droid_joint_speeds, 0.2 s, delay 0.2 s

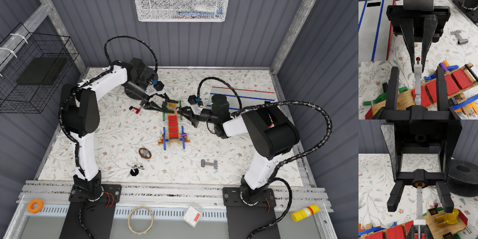R joints 24 99 35 50 -47 -16, 320 -28 134, 30 94 -17, 95 -29 10, 10. L joints -19 116 97 -64 56 88, 340 42 158, -20 -80 -56, -95 30 -9, 64. Camera -189 -47 818, 56 3 -83, 3 -100 -1

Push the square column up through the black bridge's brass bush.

[0.00, 0.00, 0.00, 0.00, 0.00, 0.00, 1.00, -0.01, 0.01, 0.01, 0.02, 0.00, -0.02, 0.75]
